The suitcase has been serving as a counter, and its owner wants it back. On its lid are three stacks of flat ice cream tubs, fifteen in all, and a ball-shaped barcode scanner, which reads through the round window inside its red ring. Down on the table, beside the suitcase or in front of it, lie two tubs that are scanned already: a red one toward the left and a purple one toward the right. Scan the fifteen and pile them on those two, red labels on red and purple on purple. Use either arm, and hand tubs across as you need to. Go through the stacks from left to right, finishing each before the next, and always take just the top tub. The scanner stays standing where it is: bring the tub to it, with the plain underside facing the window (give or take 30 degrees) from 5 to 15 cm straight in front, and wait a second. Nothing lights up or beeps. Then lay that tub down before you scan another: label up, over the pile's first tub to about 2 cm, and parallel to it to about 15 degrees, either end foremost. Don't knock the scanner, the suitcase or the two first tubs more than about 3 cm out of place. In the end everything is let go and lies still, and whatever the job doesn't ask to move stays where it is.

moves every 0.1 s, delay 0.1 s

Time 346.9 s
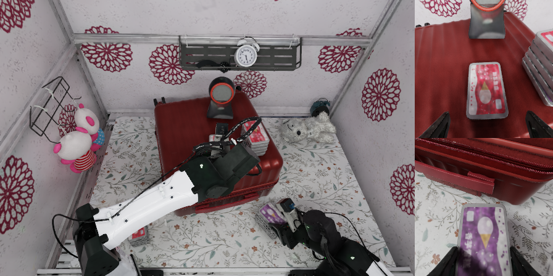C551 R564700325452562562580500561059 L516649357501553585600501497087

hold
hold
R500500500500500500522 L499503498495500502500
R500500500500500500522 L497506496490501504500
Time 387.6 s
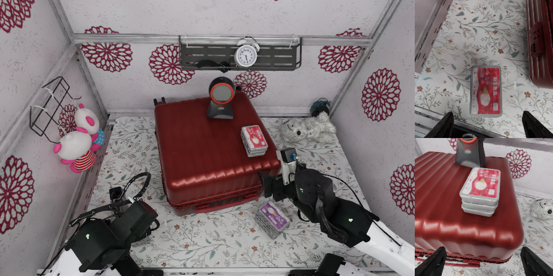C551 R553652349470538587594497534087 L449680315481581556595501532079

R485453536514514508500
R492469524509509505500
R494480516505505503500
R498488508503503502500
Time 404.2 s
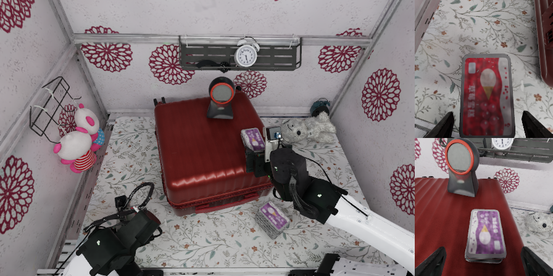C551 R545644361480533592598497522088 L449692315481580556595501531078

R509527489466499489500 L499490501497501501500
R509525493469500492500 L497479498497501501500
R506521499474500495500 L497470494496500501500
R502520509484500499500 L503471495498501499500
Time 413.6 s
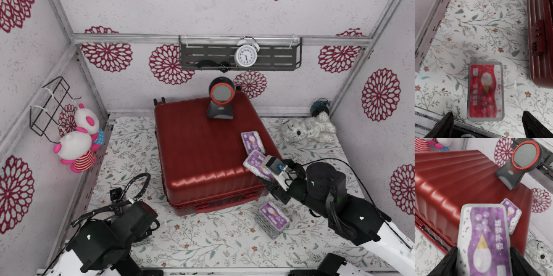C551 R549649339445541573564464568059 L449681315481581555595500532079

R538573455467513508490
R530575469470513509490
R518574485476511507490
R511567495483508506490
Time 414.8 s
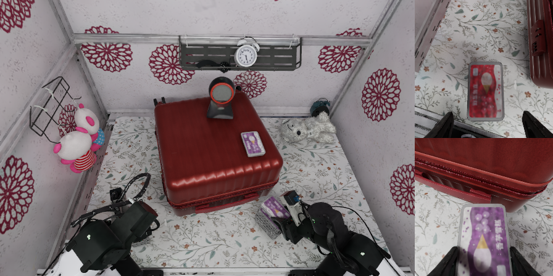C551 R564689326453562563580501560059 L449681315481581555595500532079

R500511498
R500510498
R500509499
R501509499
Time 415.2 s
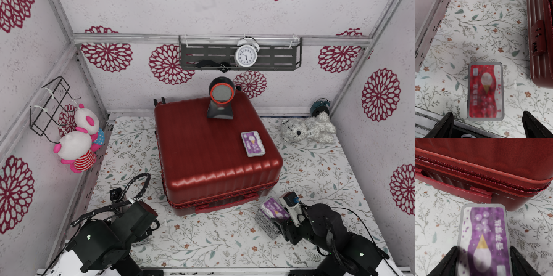C551 R564690325452562563580501560059 L449681315481581555595500532079

R501509499
R501509499
R501507499
R501503500
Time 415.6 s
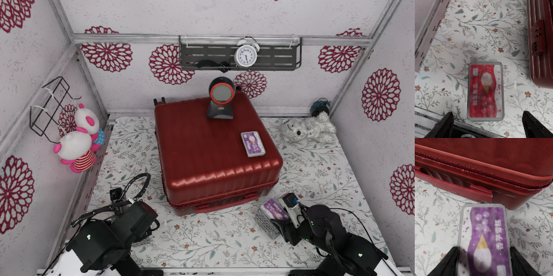C551 R564692325452562562580501560059 L449681315481581556595500532079

hold
hold
hold
hold
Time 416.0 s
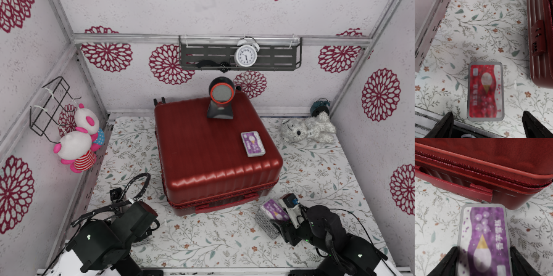C551 R564692325452562562580501560059 L449681315481581556595500532079

R500501500500499499522
R500501500500499499522
R500501500500500499515
R500502499
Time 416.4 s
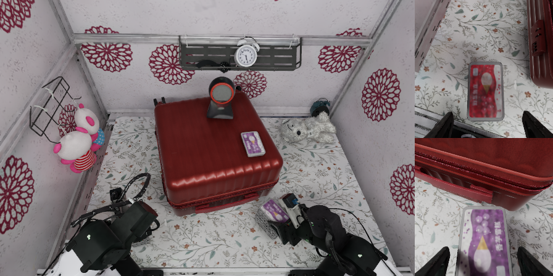C551 R564692325452561563580500561079 L449681315481581556595500532079

R501502499
R501502499
R504499495496500498509
R508496491495500497509
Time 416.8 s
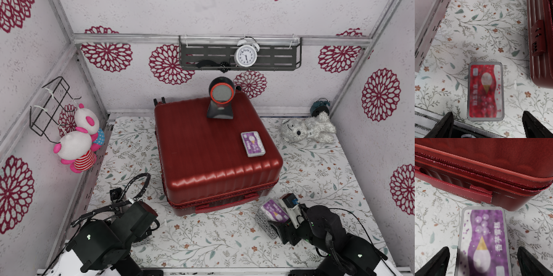C551 R564692326452561563580500560080 L449681315481581556595500532079

R508474495495504497505
R506452502496507498500
R497430522500514500500
R492424537501519502500
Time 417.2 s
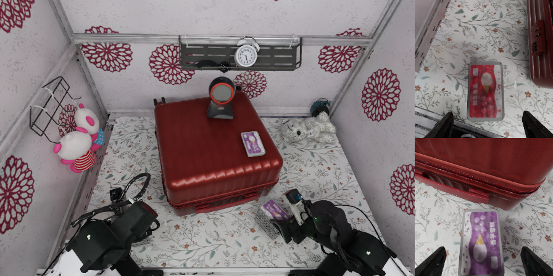C551 R565686325455564562581499559088 L449681315481581556595500532079

R485430547501522501500
R483434552501524501500
R479443555501524502500
R478449558501524502500
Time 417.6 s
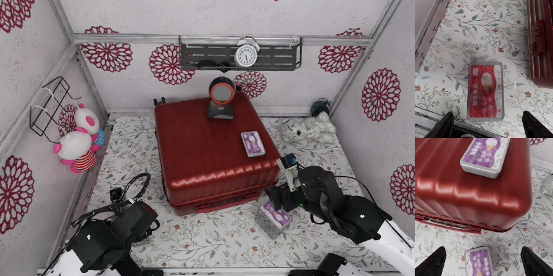C551 R557660341468563571591499542088 L449681315481581556595500532079

R480465555501521502500
R482475550501517502500
R489487534501511501500
R492493523500507500500
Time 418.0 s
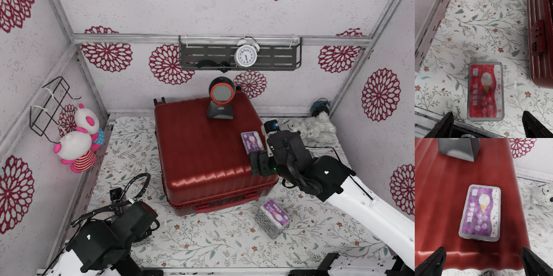C551 R547651359480563575596499526088 L449681315481581556595500532079

R499495512500504500500
R502492507501504501500
R504493504501503501500
R504493503501503501500
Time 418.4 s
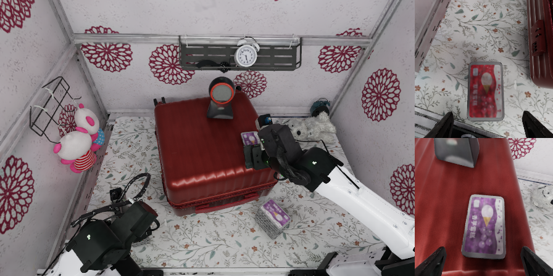C551 R545651363482564575597498524088 L449681315481581556595500532079

R503493503501503501500
R503493503501503501500
R503495502
R503499501
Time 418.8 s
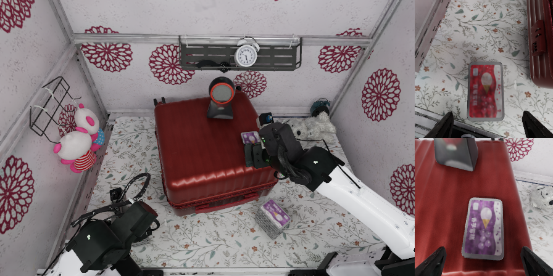C551 R545649364483563576597499523088 L449681315481581556595500532079

R502502500
R501502500
hold
hold
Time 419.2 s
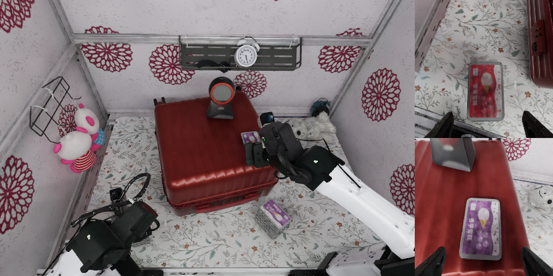C551 R546649364484563576598499521088 L449681315481581556595500532079

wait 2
R498501503501504501500
R496503506501509502500
R491508513502506503500
R487511518503502503500
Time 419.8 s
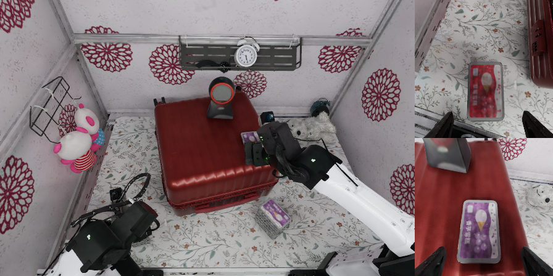C551 R546650365488563577599499517088 L449681315481581556595500532079

R490513516502499502500
R493515512501497501500
R498518507499498499500
R500519504498498498500
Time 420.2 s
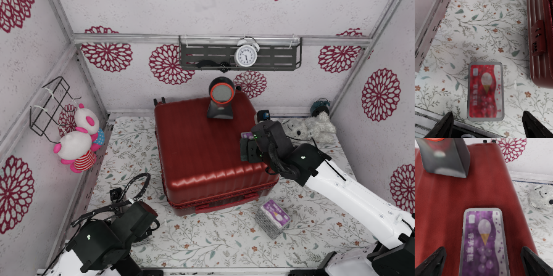C551 R544652370488561578599501514088 L449681315481581556595500532079

R498515501498497498500
R497513500498497498500
R496511500498497499500
R496510499498497499500
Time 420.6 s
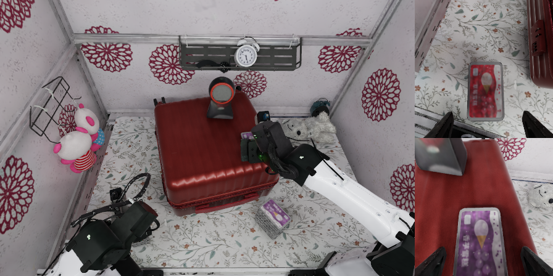C551 R545654370489562578599500514088 L449681315481581556595500532079

R496510499498497499500
R496509499499497499500
R497508499499497499500
R498506499
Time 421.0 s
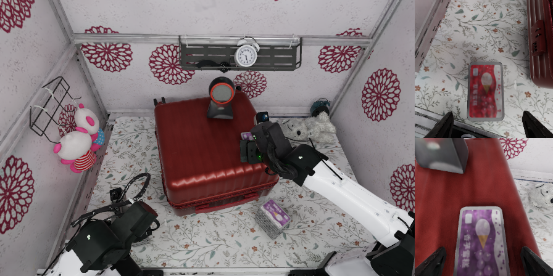C551 R545656370488563577599500515088 L449681315481581556595500532079

R498502500
hold
hold
hold
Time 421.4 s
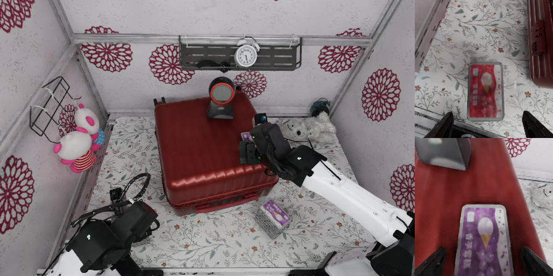C551 R544657370487563577599500517088 L449681315481581556595500532079

hold
R501500500500501500462
R501500500500501500462
R501500500500501500480
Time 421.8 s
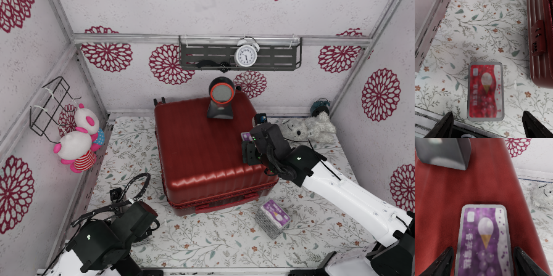C551 R544657370487563577599499517065 L449681315481581556595500532079

R501500500500501500492
R501500500500501500491
R501499500500500500491
R503497498498501499490
R504494496497501497490
R499476498502495494490
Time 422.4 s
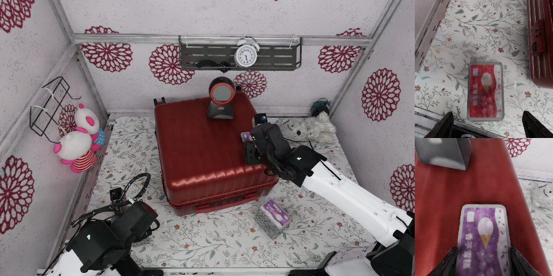C551 R544657370487563576599499517060 L449681315481581556595500532079

R493460502508490491490
R481442510521482488490
R472431517532476486490
R466435517538472483490
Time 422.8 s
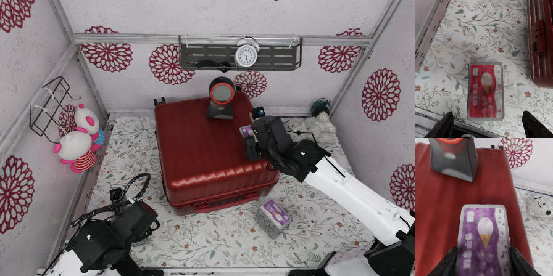C551 R542648372485559579596489526059 L449681315481581556595500532079

R465435515541471483490
R467442510541472482490
R468444506541472483490
R468444501541471484490
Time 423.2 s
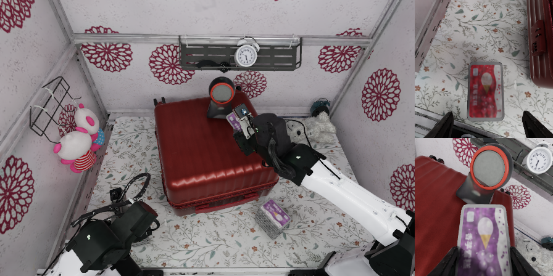C551 R533639377471538588581460544059 L449681315481581556595500532079

R468444498542471484490
R470448496541472485490
R473453495540474486490
R478464496532478489490
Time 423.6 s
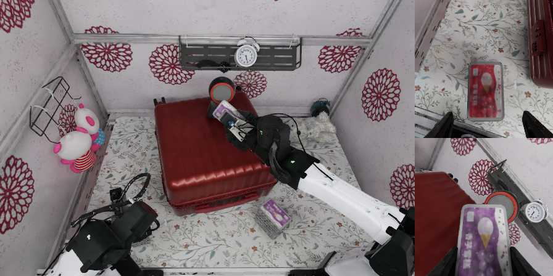C551 R524633379452518586558433546059 L449681315481581556595500532079

R480474497525482491490
R487486500515489495490
R493497502507494497490
R496498501504496499490
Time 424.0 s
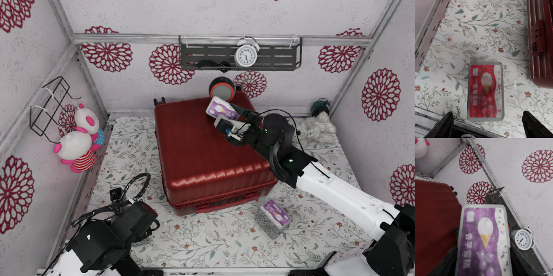C551 R520629380441507580544419540059 L449681315481581556595500532079

R498494500503497501490
R498492499503498502490
R498491498503498502490
R498491498503498502490
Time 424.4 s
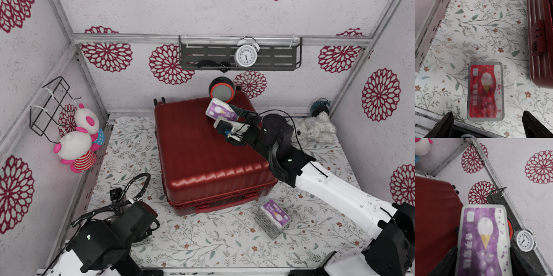C551 R520630380440508580542419540059 L449681315481581556595500532079

R498491498503498502490
R498491498503498502490
R499493499503499502490
R499495499
R500497500
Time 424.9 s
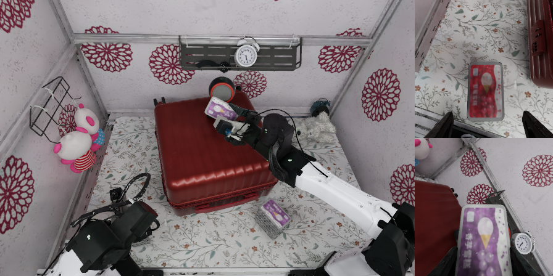C551 R519629380439505579543418539059 L449681315481581556595500532079

hold
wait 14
R503507494495500500490
R507512488491501501490
R520525473481504503490
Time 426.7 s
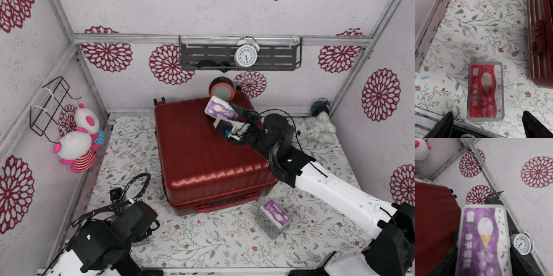C551 R519629380439505579543419539059 L449681315481581556595500532079

R532531459473506506490
R545533443468509509490
R551535434465511511490
R554541431464512510490
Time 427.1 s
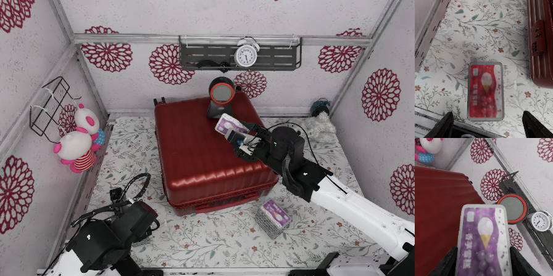C551 R529639367442522579548432555059 L449681315481581556595500532079

R554546431464513509490
R553551433464513509490
R552554433464513509490
R551556436464513509490
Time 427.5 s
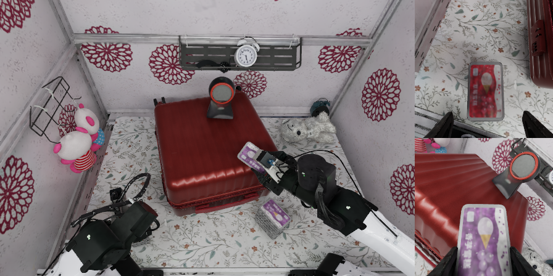C551 R545648346446538575561456566059 L449681315481581556595500532079

R549557438464513509490
R539560452467513510490
R529562464469513511490
R517560481476510510490
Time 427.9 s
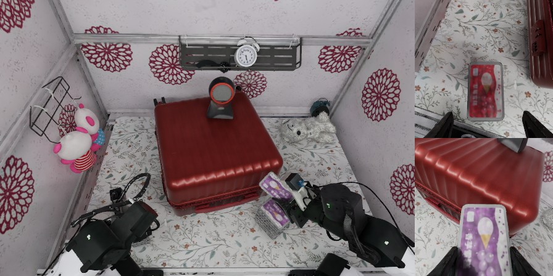C551 R560661328449552569572483567059 L449681315481581556595500532079

R510554492483509508490
R505542498490506506490
R500529501496503505490
R499518503500502504490
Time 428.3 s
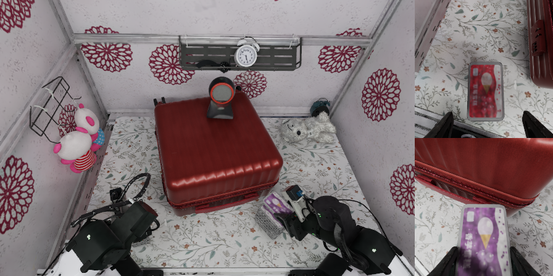C551 R564679325453562562579497562059 L449681315481581556595500532079

R498514502502501504490
R498510501502500503490
R498508500
R499505499500500502490
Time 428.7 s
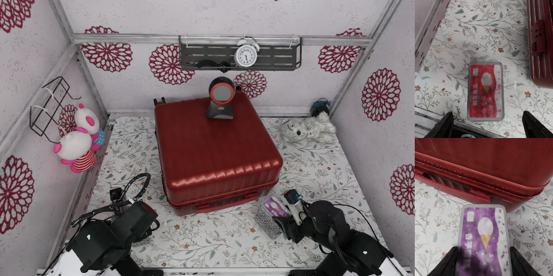C551 R565687326453563562580499561059 L449681315481581556595500532079

R499503498
hold
R498499499
R499499499
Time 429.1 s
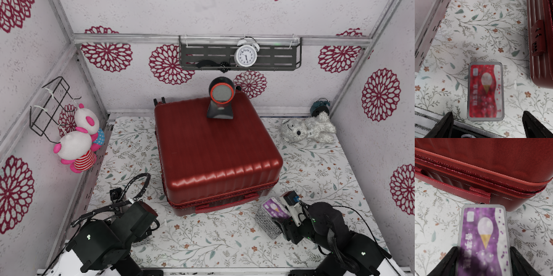C551 R565689325453563562580499561059 L449681315481581556595500532079

R499498499
hold
hold
hold
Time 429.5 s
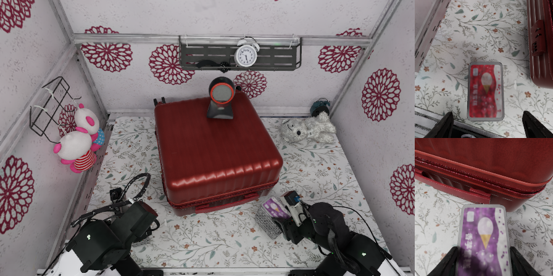C551 R565689325453562563580500560059 L449681315481581556595500532079

hold
R499500500500499499522
R499500500500499499522
R500501500500499499515
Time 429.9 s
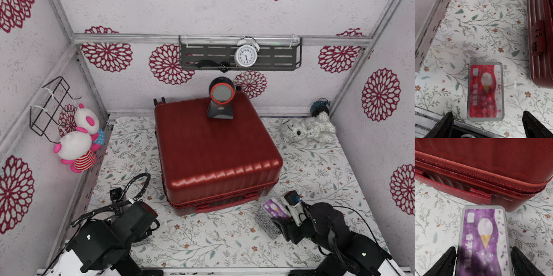C551 R564688326452562563580500560072 L449681315481581556595500532079

hold
hold
hold
R503500497498500498500
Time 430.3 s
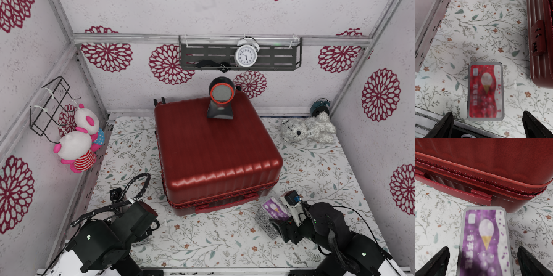C551 R564688325452561563580501561080 L449681315481581556595500532079

R505498495497500497500
R510488488495500495500
R514477484494500494500
R514467483496500496500
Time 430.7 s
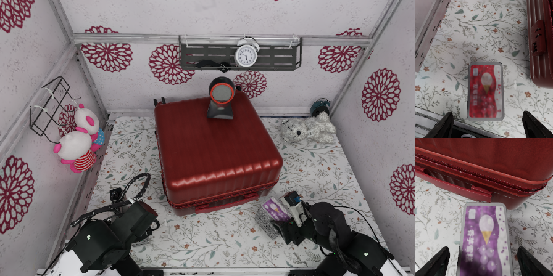C551 R565687324453564561579500561080 L449681315481581556595500532079

R514468483497501497500
R509475489499501499500
R505478495501501501500
R503487498
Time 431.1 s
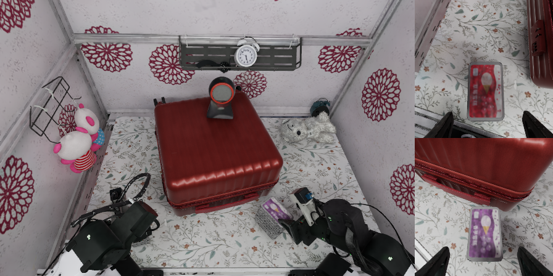C551 R567675321452563562579500561080 L449681315481581556595500532079

R503492498
R503496498
R503497499
R503496499
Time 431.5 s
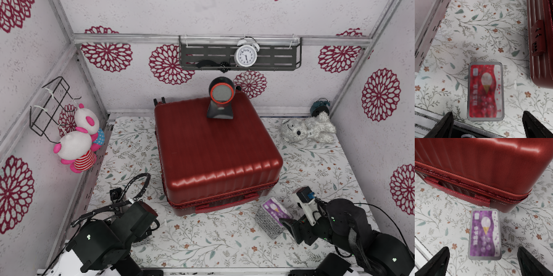C551 R567673321452562562579500561080 L449681315481581556595500532079

R502496499
R502497499
hold
hold
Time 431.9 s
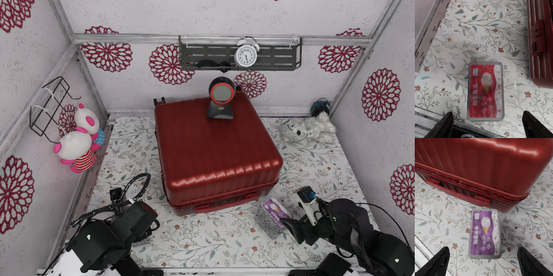C551 R568672320452562562579500561080 L449681315481581556595500532079

hold
hold
hold
hold
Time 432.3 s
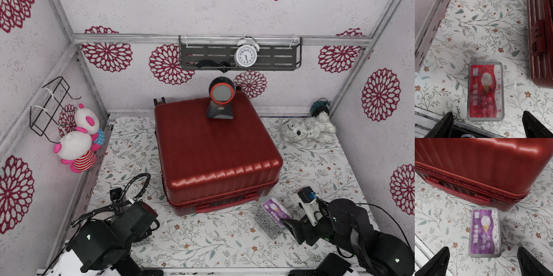C551 R568673320452562562579500561080 L449681315481581556595500532079

hold
hold
hold
hold
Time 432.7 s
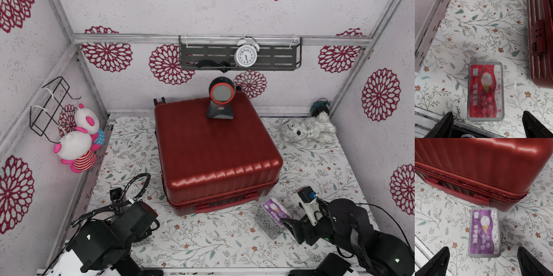C551 R568673320453562562580500561080 L449681315481581556595500532079

hold
hold
hold
hold
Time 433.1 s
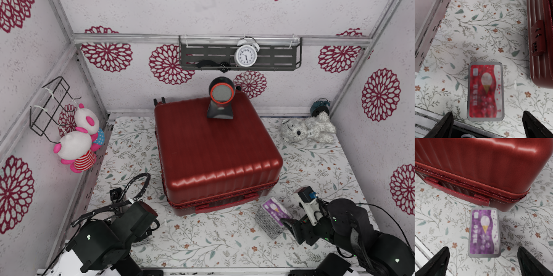C551 R568673320453562562580500560080 L449681315481581556595500532079

hold
hold
hold
hold
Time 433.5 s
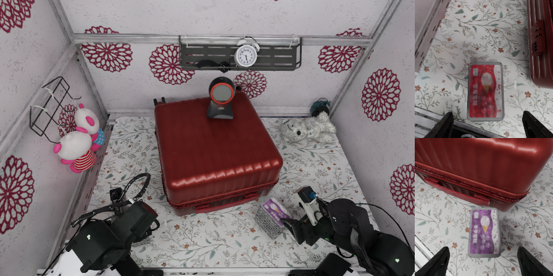C551 R568673320453562562580500560080 L449681315481581556595500532079

done
